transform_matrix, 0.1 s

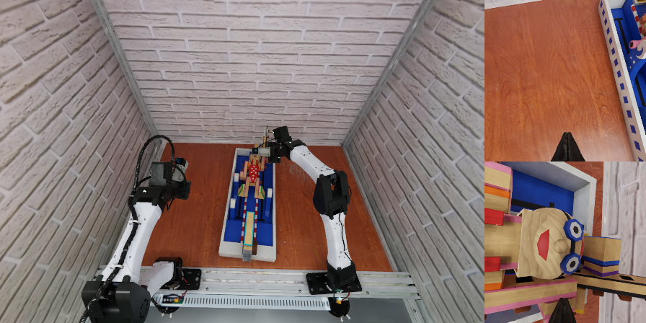R 549 -67 126, 50 37 -78, 84 0 54, 0. L 299 285 213, 63 -12 -77, -18 -98 0, 0. Camera -118 50 890, 63 1 -78, 2 -100 1
right matrix: -0.207 0.839 0.503 0.549 0.927 0.005 0.374 -0.067 0.311 0.544 -0.779 0.126; gripper: 0.000
left matrix: 0.753 -0.181 0.632 0.299 -0.137 -0.983 -0.118 0.285 0.643 0.002 -0.766 0.213; gripper: 0.000

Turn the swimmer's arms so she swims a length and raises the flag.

right matrix: -0.233 0.835 0.498 0.553 0.909 0.006 0.416 -0.064 0.344 0.550 -0.761 0.120
left matrix: 0.753 -0.181 0.632 0.299 -0.138 -0.984 -0.117 0.285 0.643 0.001 -0.766 0.213
